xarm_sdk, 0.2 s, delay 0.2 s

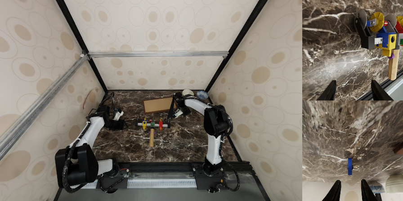R 410 -242 62, 18 -41 -90, 93 36 2, 30. L 252 259 121, 18 -49 -85, -13 -87 47, 56. Camera -55 64 799, 63 -1 -77, -1 -100 0
right.set_servo_cartesian([410.0, -242.4, 62.5, 178.8, 26.4, 110.7])
right.set_gripper_position(271)
left.set_servo_cartesian([251.8, 259.2, 120.6, 151.1, -12.8, -1.2])
left.set_gripper_position(503)

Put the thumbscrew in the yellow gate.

right.set_servo_cartesian([412.2, -253.9, 41.2, 180.5, 26.8, 109.4])
right.set_gripper_position(265)
left.set_servo_cartesian([251.8, 259.2, 120.5, 151.1, -12.8, -1.3])
left.set_gripper_position(498)
